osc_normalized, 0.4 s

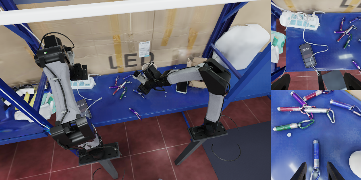R 339 15 62, 45 45 -77, 71 -70 0, 36. L 273 346 310, 49 -2 -87, -2 -100 1, 92. Camera -248 159 815, 61 -12 -79, -19 -98 -1

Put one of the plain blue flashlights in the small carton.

[-0.009, 0.011, -0.067, 0.000, 0.002, 0.079, 0.20, 0.000, 0.000, 0.000, 0.000, 0.000, 0.000, -1.00]
